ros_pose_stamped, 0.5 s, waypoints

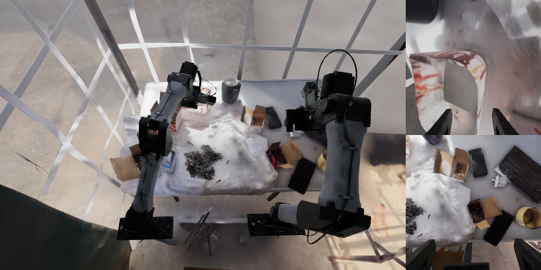R 272 -302 305, 43 -2 -90, -4 -100 0, 92. L 536 53 92, 30 -21 -93, -91 22 -34, 47. Camera -105 26 906, 50 -1 -87, -3 -100 -1
right_pose: {position: {x: 0.2717, y: -0.3017, z: 0.3048}, orientation: {x: 0.976, y: -0.019, z: 0.219, w: 0.005}}
right_gripper: {position: 0.0922}
left_pose: {position: {x: 0.5360, y: 0.0530, z: 0.0922}, orientation: {x: -0.597, y: 0.780, z: -0.178, w: 0.055}}
left_gripper: {position: 0.0469}

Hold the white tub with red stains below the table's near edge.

right_pose: {position: {x: 0.2718, y: -0.3017, z: 0.3049}, orientation: {x: 0.975, y: -0.019, z: 0.219, w: 0.005}}
left_pose: {position: {x: 0.5377, y: 0.0524, z: 0.0639}, orientation: {x: -0.599, y: 0.781, z: -0.168, w: 0.048}}
left_gripper: {position: 0.0331}
